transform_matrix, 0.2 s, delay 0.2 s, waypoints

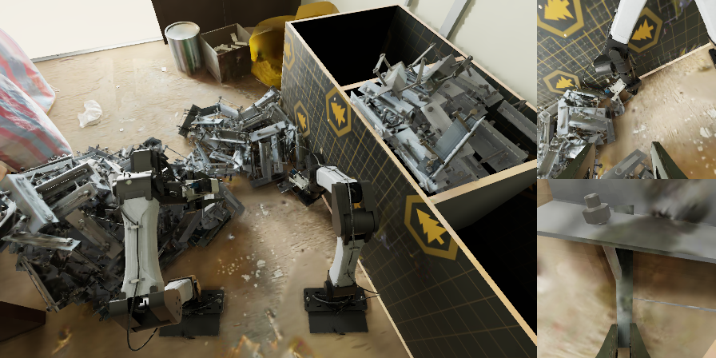R 364 -170 14, 13 13 -98, 63 -78 -2, 11. L 217 117 339, 30 -86 -41, -90 -11 -42, 47. Camera -166 0 964, 56 -2 -83, -2 -100 1
right matrix: 0.769 0.626 0.130 0.364 0.612 -0.780 0.129 -0.170 0.182 -0.019 -0.983 0.014; gripper: 0.011
left matrix: -0.316 -0.902 0.295 0.217 -0.495 -0.109 -0.862 0.117 0.809 -0.419 -0.412 0.339; gripper: 0.047

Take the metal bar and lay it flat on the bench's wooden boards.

right matrix: 0.778 0.624 0.078 0.346 0.619 -0.781 0.079 -0.180 0.110 -0.013 -0.994 0.026; gripper: 0.000
left matrix: -0.314 -0.903 0.294 0.217 -0.496 -0.109 -0.862 0.117 0.810 -0.416 -0.413 0.339
